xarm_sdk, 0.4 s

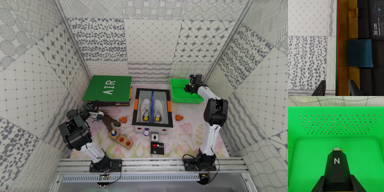R 586 -348 114, 67 -4 -74, -6 -100 1, 36. L 371 403 183, 85 -53 1, 1 0 -100, 35. Camera -132 80 886, 63 -2 -77, -1 -100 2
right.set_servo_cartesian([586.3, -347.7, 114.5, 179.2, -41.8, -2.6])
right.set_gripper_position(337)
left.set_servo_cartesian([371.4, 402.7, 183.0, -89.5, 0.1, -122.3])
left.set_gripper_position(326)

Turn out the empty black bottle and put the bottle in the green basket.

right.set_servo_cartesian([598.5, -353.5, 92.3, 180.1, -45.0, -4.7])
right.set_gripper_position(0)
left.set_servo_cartesian([371.5, 402.7, 183.3, -89.5, 0.1, -122.3])
left.set_gripper_position(328)
